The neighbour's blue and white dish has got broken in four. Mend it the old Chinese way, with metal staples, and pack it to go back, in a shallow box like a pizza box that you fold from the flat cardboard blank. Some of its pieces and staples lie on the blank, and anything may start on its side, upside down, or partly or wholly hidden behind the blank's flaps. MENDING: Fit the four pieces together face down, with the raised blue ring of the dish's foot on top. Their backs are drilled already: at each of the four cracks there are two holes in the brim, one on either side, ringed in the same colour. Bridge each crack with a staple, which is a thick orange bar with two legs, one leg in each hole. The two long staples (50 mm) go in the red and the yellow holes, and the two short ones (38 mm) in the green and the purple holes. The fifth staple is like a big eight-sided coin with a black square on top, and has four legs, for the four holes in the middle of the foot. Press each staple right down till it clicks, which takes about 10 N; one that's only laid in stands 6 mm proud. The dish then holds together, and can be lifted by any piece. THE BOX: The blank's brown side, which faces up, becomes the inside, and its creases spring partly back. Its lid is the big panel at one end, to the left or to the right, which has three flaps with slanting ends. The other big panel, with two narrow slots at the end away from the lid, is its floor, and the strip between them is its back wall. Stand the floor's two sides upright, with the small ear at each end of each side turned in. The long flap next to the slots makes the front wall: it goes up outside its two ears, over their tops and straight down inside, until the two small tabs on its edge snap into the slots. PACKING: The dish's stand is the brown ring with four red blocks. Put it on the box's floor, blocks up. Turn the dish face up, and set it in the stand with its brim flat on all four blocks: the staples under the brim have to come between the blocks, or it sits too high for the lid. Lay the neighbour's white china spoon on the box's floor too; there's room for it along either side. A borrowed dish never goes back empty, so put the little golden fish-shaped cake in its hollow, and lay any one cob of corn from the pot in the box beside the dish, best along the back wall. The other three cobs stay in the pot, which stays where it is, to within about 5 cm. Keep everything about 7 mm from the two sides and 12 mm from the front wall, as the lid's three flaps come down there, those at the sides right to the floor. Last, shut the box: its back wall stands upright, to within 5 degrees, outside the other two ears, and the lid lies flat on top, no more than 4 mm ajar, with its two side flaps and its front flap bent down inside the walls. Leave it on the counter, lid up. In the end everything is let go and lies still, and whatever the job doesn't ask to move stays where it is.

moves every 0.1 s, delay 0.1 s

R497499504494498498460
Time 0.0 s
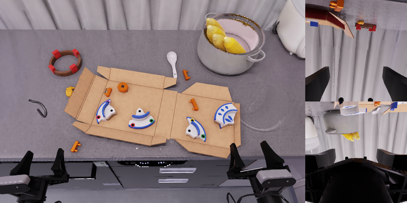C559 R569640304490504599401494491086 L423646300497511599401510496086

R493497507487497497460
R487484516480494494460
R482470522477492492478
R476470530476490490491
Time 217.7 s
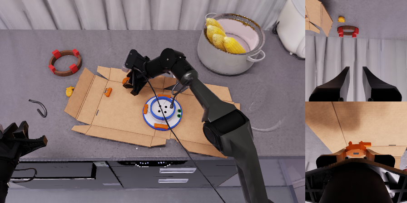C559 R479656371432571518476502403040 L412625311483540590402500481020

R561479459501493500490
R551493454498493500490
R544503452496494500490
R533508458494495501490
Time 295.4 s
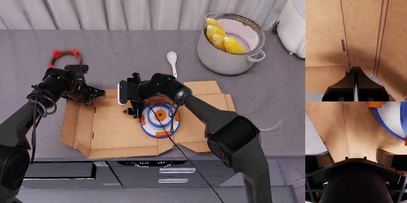C559 R474669357441578522505532405084 L440665356501595531400501499000

R512548482494492488500
R512548482494492488500
R512549482494492488500
R512549482494492488500 L494499502
R512548482494492488500 L487498504
R512548482494492488500 L485486501501499499500
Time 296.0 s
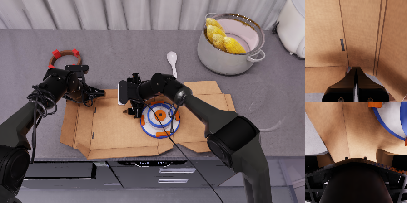C559 R474669357441578522505532405084 L440665356500595532400500500000

R512548482494492488500 L485474499
R512549482494492488500 L479455498505491494500
R512549482494492488500 L472443497508484489500
R512548482494492488500 L462454486505475484500
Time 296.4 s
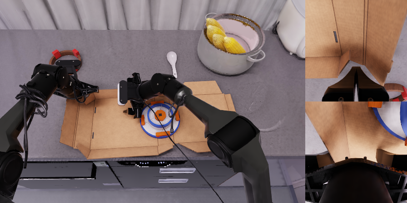C559 R474669357441578522505532405084 L433654356501593537400504493000

R512548482494492488500 L457470475501470481500
R512549482494492488500 L464497467495473483500
R512548482494492488500 L474516463490478485500
R512548482494492488500 L486523470489485489500
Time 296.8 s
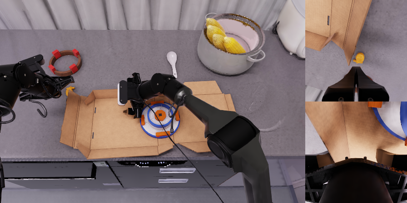C559 R474669357441578522505532405084 L420647347504592539409519464000

R512548482494492488500 L493521477491490491500
R512548482494492488500 L498522488494494494500
R512549482494492488500 L500527495496496495500
R512548482494492488500 L502527502498498496500
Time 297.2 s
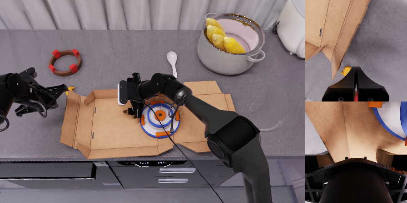C559 R474669357441578522505532405084 L418652342506594533413521456000

R512548482494492488500 L503526505498499497500
R512549482494492488500 L505520505498499497500
R512549482494492488500 L506517503497499498500
R512548482494492488500 L509512502497499498500
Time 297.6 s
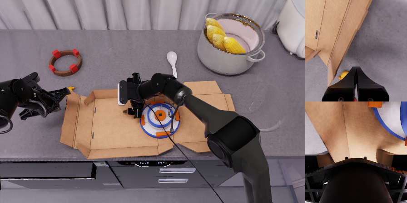C559 R474669357441578522505532405084 L418657342507594534414523455000

R512548482494492488500 L513511502497500497500
R512549482494492488500 L517506502497500498500
R512548482494492488500 L519502502497500498500
R512548482494492488500 L523497502497499498500
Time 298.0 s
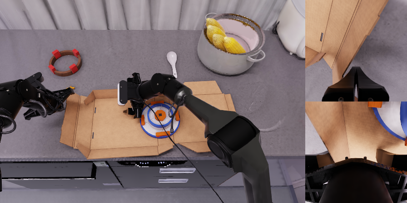C559 R474669357441578522505532405084 L422657342508594534414523455000

R512549482494492488500 L525492502497500498500
R512548482494492488500 L528491501497500498500
R512548482494492488500 L529491501498500498500
R512549482494492488500 L522495501
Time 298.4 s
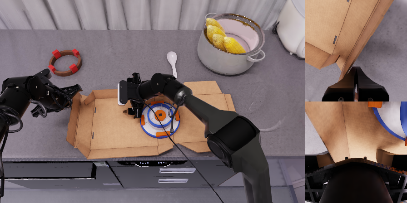C559 R474669357441578522505532405084 L431653343508594534414524455000

R512549482494492488500 L515499500497500499500
R512548482494492488500 L507502500497500499500
R512548482494492488500 L504503500497500499500
R512548482494492488500 L503504500
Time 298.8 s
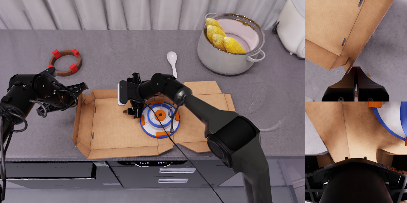C559 R474669357441578522505532405084 L433652343508594534414524455000

R512549482494492488500 L503504500
R512549482494492488500 L503504500
R512549482494492488500 L502504500
R512548482494492488500 L502504500
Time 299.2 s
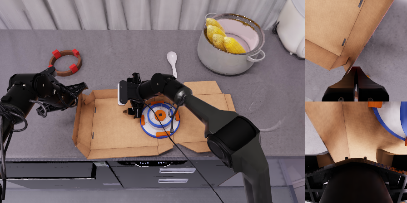C559 R474669357441578522505532405084 L434652343508594533414523454000

R512548482494492488500 L502504500
R512548482494492488500 L502503500
R512549482494492488500
R512548482494492488500
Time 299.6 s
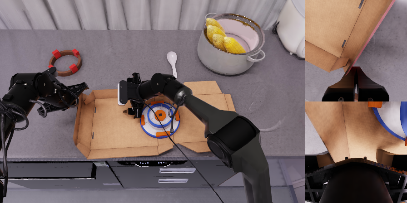C559 R474669357441578522505532405084 L434653344509594532414523454000

R512549482494492488500
R512549482494492488500 L493499499500500500540
R512548482494492488500 L487499499500499500540
R512548482494492488500 L486486495500500501540
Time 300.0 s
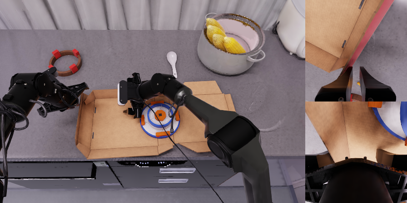C559 R474669357441578522505532405084 L434653343509595531414523454021

R512549482494492488500 L488473492501500501540
R512549482494492488500 L507470474503507507538
R512548482494492488500 L524473457505514513522
R512548482494492488500 L531486439507521519507
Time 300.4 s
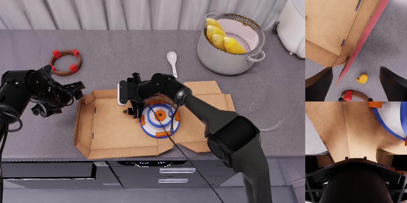C559 R474669357441578522505532405084 L435647339508595532412521458079

R512549482494492488500 L527499428507524522500
R512549482494492488500 L513510426511526524500
R512548482494492488500 L503516430515528525500
R512548482494492488500 L491522442519530524500
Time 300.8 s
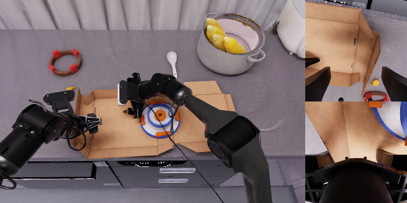C559 R474669357441578522505532405084 L446646311497591540400500492083

R512548482494492488500 L485526455522531522500
R512548482494492488500 L483528473523530519500
R512548482494492488500 L484528485522528516500
R512548482494492488500 L487524496519523514500
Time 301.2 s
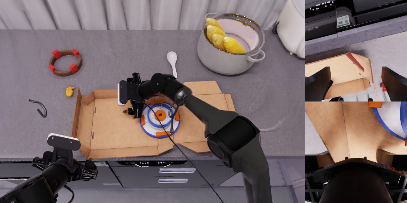C559 R474669357441578522505532405084 L443656295500581559405481525083

R512548482494492488500 L489520502516518512500
R512549482494492488500 L492512506512511510500
R512549482494492488500 L493507508509507508500
R512548482494492488500 L495501509507504507500
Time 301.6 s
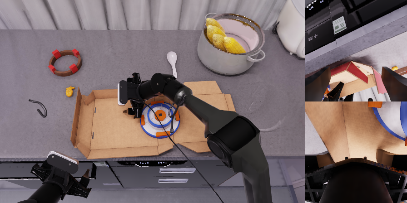C559 R474669357441578522505532405084 L441661293507574566410475537083

R512548482494492488500 L495499509506502507500
R512549482494492488500 L495498509506501508500
R512549482494492488500 L495498509506501508500
R512548482494492488500 L494499510505500508500
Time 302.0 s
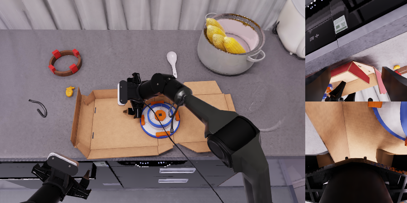C559 R474669357441578522505532405084 L442661293509573567411476539083

R512548482494492488500 L493499510505500508500
R512549482494492488500 L494499508504500507500
R512548482494492488500 L495499506503500505500
R512549482494492488500 L497500504502500504500
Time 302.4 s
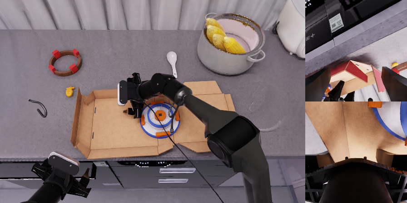C559 R474669357441578522505532405084 L441661295506572570412471538083

R512549482494492488500 L498500502
R512549482494492488500
R512549482494492488500
R512548482494492488500
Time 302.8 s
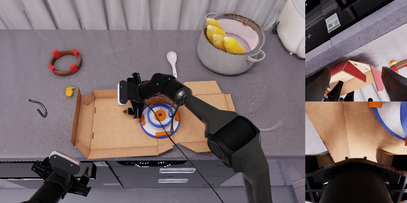C559 R474669357441578522505532405084 L440661296505571571413468538083

R512548482494492488500 L500505504
R512549482494492488500 L500510509
R512549482494492488500 L502514516
R512548482494492488500 L505514520
R512548482494492488500 L508504522502502497500
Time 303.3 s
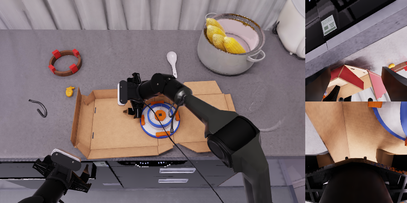C559 R474669357441578522505532405084 L438664299501571570413466536083

R512549482494492488500 L510494522503502496500
R512549482494492488500 L509486522503502496500
R512548482494492488500 L508480523503502496500
R512548482494492488500 L508477523503501496500
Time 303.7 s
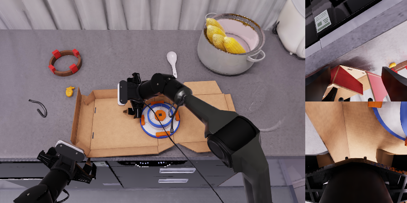C559 R474669357441578522505532405084 L439665306501570571414465536083

R512548482494492488500 L507476522502501496500
R512548482494492488500 L506483516501500497500
R512549482494492488500 L506489511501500497500
R512549482494492488500 L505493507501500497500
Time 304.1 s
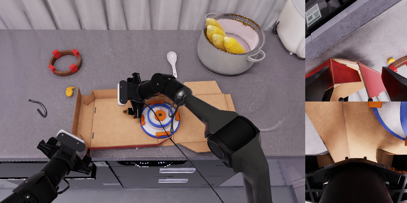C559 R474669357441578523505532405084 L438662311499571570416462538083

R512548482494492488500 L505494505501500496500
R512548482494492488500 L506492505502500496500
R512548482494492488500 L508491504503500494500
R512548482494492488500 L509490504503500493500
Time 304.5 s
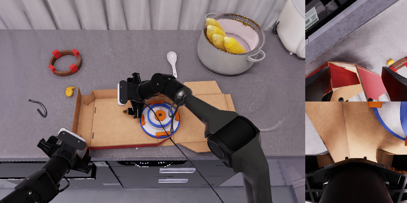C559 R474669357441578523505532405084 L437663311497572569417460539083

R512549482494492488500 L509489504503499493500
R512549482494492488500 L509489504503499493500
R512548482494492488500 L509490503503500493500
R512548482494492488500 L508491503503500494500
R512549482494492488500 L507493503502500496500
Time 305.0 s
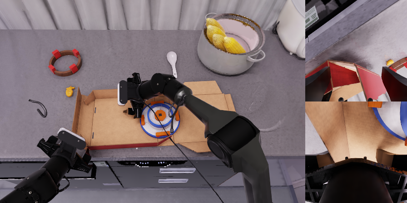C559 R474669357441578523505532405084 L437663312497572569416461537083

R512548482494492488500 L506495502502501497500
R512548482494492488500 L503498501
R512549482494492488500 L500502499
R512548482494492488500 L498502498
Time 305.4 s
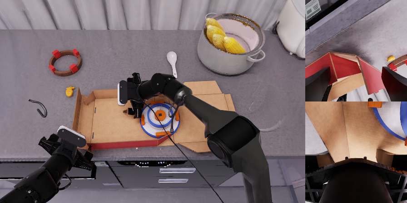C559 R474669357441578523505532405084 L439661313501571571414464537083

R512549482494492488500 L498502498
R512548482494492488500 L498502498
R512548482494492488500 L498502498
R512549482494492488500 L497502498
R512549482494492488500 L497502498
R512548482494492488500 L498502499
R512548482494492488500 L498502499
R512548482494492488500 L498502499
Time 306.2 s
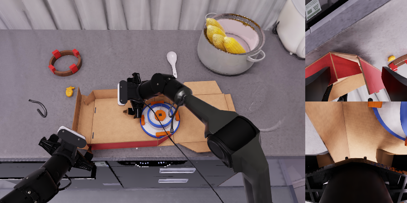C559 R474669357441578523505532405084 L440661313501571571415464537083

R512549482494492488500 L498501499
R512549482494492488500
R512548482494492488500
R512548482494492488500
R512548482494492488500 L507495503
R512549482494492488500 L515490505502500499500
R512548482494492488500 L523490505502500499500
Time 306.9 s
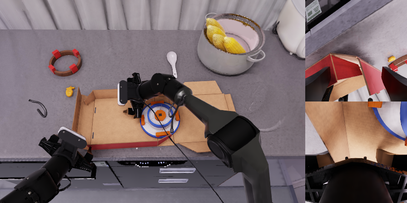C559 R474669357441578523505532405084 L440660312501570571415463538083

R512548482494492488500 L527492505502499499500
R512549482494492488500 L521495505
R512549482494492488500 L517498504
R512548482494492488500 L516500503500500499500
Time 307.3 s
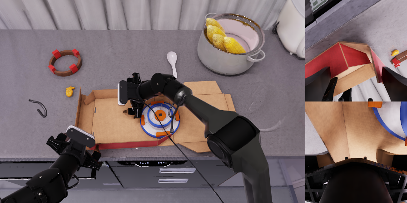C559 R474669357441578523505532405084 L446659313501569572415463537083

R512548482494492488500 L516501502
R512549482494492488500 L514501502499500499500
R512548482494492488500 L510500502
R512548482494492488500 L508502502
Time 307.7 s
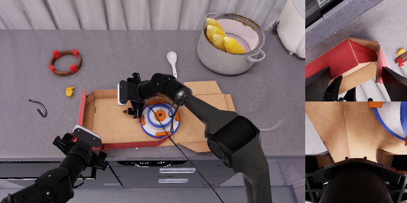C559 R474669357441578523505532405084 L451660313502571571415464538083

R512549482494492488500 L507504501499499499500
R512549482494492488500 L508504501
R512548482494492488500 L507504501499499498500
R511548482494492488500 L506503500
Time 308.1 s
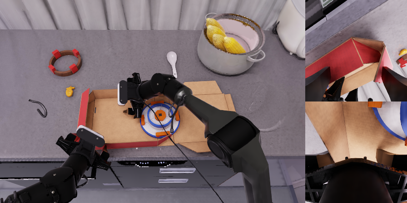C559 R474669357441578523505532405084 L452660313501571571414464537083

R512549482494492488500 L505502500
R512548482494492488500 L505502500
R512548482494492488500 L505502500
R512548482494492488500 L505502500
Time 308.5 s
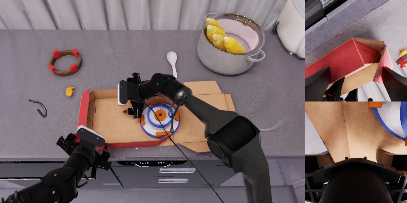C559 R474669357441578523505532405084 L452661313501571571414465537083

R512549482494492488500 L505502500
R512549482494492488500 L504502500
R512548482494492488500 L503501500
R512549482494492488500
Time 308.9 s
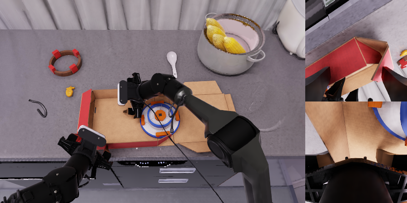C559 R474669357441578523505532405084 L453661313501571570414465537083

R512548482494492488500
R512548482494492488500
R512549482494492488500 L496500501
R512549482494492488500 L491500501
R512548482494492488500 L483502500
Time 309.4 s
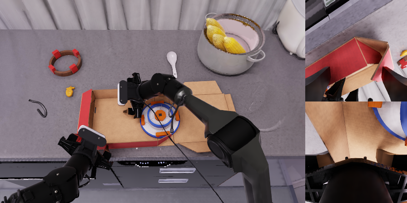C559 R474669357441578523505532405084 L453661313502571570414466537083

R512548482494492488500 L476502499500499500500
R512549482494492488500 L470504498500496499500
R512548482494492488500 L468505497500494497500
R512548482494492488500 L471509496500491494500
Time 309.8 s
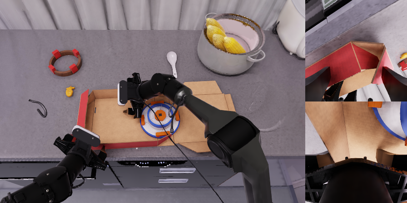C559 R474669357441578523505532405084 L449662313505572570413469537083

R512548482494492488500 L476512495500489490500
R512549482494492488500 L485515495499489485500
R512549482494492488500 L492517497499490482500
R512548482494492488500 L502508501501493486500
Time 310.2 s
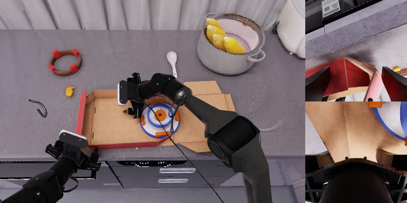C559 R474669357441578523505532405084 L443668311507572569405484527083

R512548482494492488500 L507500504502496491500
R512549482494492488500 L509494506502498495500
R512548482494492488500 L510492507502499496500
R512548482494492488500 L509491507503499497500
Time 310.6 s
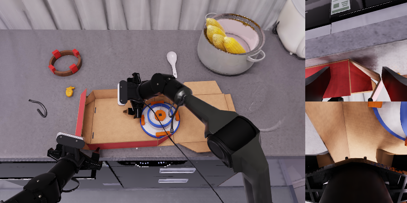C559 R474669357441578523505532405084 L445668311510571570403491524083

R512548482494492488500 L508491507503500498500
R512549482494492488500 L507494504502500500500
R512549482494492488500 L506496501501501503500
R512548482494492488500 L507498499500501504500
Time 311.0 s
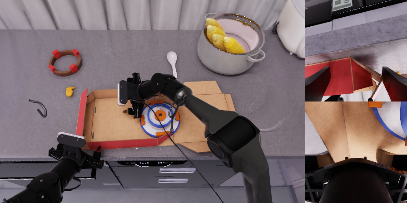C559 R475669357441578523505532405084 L446668312509570571403490522083

R511548482494492488500 L506499498500501503500
R511549482494492488500 L505500499
R512548482494492488500 L504500499
R512548482494492488500 L503500500
